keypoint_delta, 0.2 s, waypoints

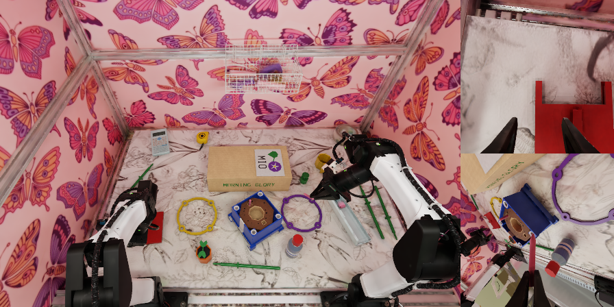R 252 687 393, -64 77 -2, 73 59 -35, 6. L -342 818 315, -50 86 -5, -11 -1 99, 48. Camera 880, -1 77 64, 100 1 0

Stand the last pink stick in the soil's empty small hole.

R447500509496491460484478452 L500500500500500496499500505
